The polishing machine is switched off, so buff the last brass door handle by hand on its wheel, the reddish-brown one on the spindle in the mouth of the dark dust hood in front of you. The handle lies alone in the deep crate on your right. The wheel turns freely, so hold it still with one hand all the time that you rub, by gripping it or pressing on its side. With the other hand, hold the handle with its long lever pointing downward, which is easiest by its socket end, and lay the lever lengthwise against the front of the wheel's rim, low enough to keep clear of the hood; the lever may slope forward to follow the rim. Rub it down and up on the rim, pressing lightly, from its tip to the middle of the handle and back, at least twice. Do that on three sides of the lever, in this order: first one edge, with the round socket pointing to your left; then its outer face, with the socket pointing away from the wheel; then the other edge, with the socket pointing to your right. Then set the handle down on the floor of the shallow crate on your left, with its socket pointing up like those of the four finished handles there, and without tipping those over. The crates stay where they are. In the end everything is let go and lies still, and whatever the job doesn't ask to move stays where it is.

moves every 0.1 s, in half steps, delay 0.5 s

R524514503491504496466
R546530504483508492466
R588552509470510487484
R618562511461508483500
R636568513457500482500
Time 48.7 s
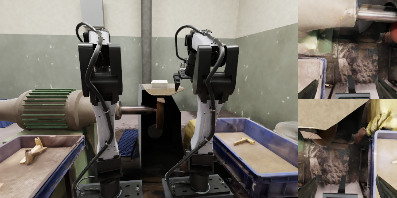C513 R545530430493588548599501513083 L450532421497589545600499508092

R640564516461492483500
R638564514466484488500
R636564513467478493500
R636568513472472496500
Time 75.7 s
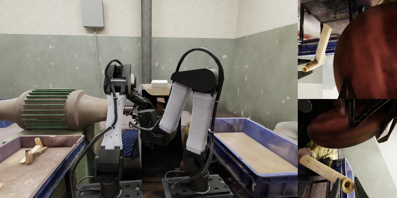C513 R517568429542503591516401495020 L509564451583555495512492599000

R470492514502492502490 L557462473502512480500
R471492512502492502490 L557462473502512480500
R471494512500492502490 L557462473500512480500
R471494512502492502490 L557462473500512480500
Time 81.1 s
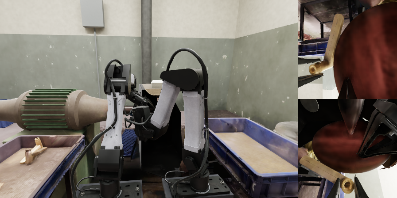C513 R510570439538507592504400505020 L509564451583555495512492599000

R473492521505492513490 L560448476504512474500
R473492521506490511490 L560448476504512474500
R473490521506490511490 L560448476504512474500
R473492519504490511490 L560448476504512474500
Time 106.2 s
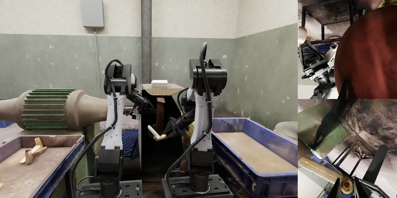C513 R518588421429570502539542418020 L509565451582557495512492599000

R494476558410570511490 L572446471501514467500
R492474554430560513490 L569446472501514467500
R493474550444552514490 L568448472500512469500
R494476538460538514490 L567448474500512469500
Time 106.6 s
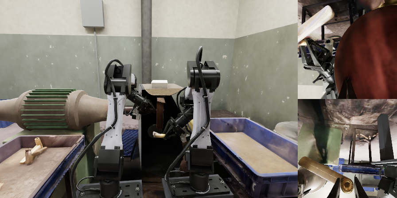C513 R519589424428568488511495401020 L509565451582557495512492599000

R492478529470530514490 L565450473500512469500
R489480520479522514490 L565450473500512469500
R488480516484516515490 L565450473500512469500
R489482514490512516490 L565448473500512469500
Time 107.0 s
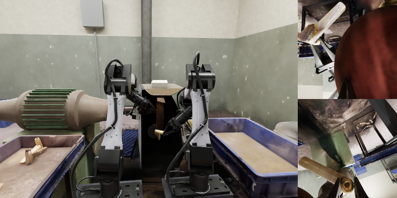C513 R520588431425564485483460410020 L509565451582557495512492599000

R489482512493510515490 L565450473500512469500
R489482512495510515490 L565448473500512469500
R489482512495510515490 L565450473500512469500
R489482512495508515490 L565450473500512469500
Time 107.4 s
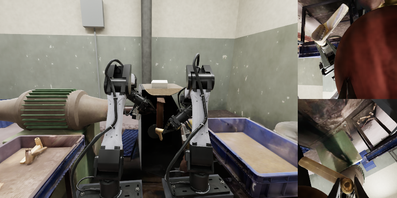C513 R520587433424563485475451416020 L509565451582557495512492599000

R489482512495508515490 L565450473500512469500
R489482512495508513490 L565450473500512469500
R489482512495508513490 L565450473500512469500
R489482512495508513490 L565450473500512469500
R489482512495508513490 L565448473500512469500
R489482512495508513490 L565450473500512469500
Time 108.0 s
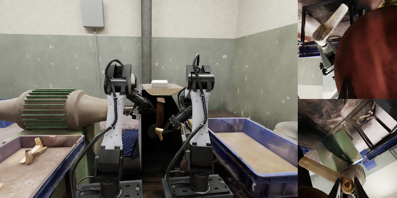C513 R520587433423563485475450417020 L509565451582557495512492599000

R489482512495508513490 L565450473500512469500
R490486510497508514490 L565450473500512469500
R490488508497508512490 L565450473500512469500
R490488506497506512490 L565450473500512469500
R492490507496506511490 L565450473500512469500
R492490507497506512490 L565450473500512469500
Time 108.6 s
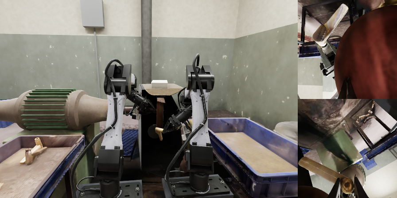C513 R520587433423562485475449418020 L509565451582557495512492599000

R492490507497506512490 L565450473500512469500
R492488507498506510490 L565450473500512469500
R490488506498506510490 L565450473500512469500
R490488506498506510490 L565448473500512469500
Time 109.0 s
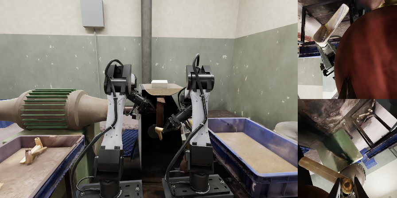C513 R519586434422561486474448418020 L509565451582557495512492599000

R490488506498506510490 L565450473500512469500
R490488506498506510490 L565450473500512469500
R487478524497506514490 L565450473500512469500
R481466541495504515490 L565450473500512469500
R482460545497506516490 L565450473500512469500
R484460537501506515490 L565452473500512471500
R478440526508506518490 L563458473500512473500
R474420527520508523490 L561466472497512475500
R473420523521508525490 L561468472497512477500
R471418518520510529490 L559470472497512477500
R471420518520510529490 L561470472497512477500
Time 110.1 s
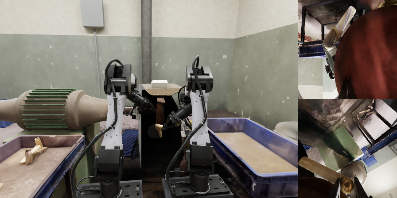C513 R520583438421560486474447419020 L509565451582557495512492599000

R473426521521510527490 L561470472497512477500
R475430521519510527490 L561470472497512477500
R475430521519510527490 L559470472497512477500
R475432521519510527490 L559470472497512477500
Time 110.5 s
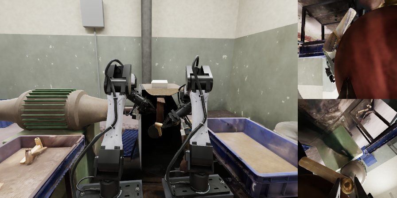C513 R519581438421559485475446420020 L509565451582557495512492599000

R475432521519510527490 L561470472497512477500
R475432521519510527490 L561470472497512477500
R475432521519510527490 L561470472497512477500
R474428507515508524490 L561468472497512477500
